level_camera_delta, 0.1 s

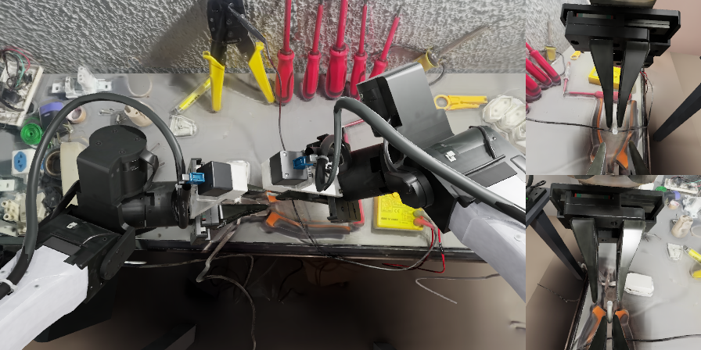R 3 488 81, -81 58 -9, -9 2 100, 3. L -35 494 74, 93 35 9, 12 -9 -99, 18. Camera 609, -5 98 21, 100 5 0

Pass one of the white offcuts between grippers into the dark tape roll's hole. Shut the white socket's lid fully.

R500500500500500500497 L503478505508502496501
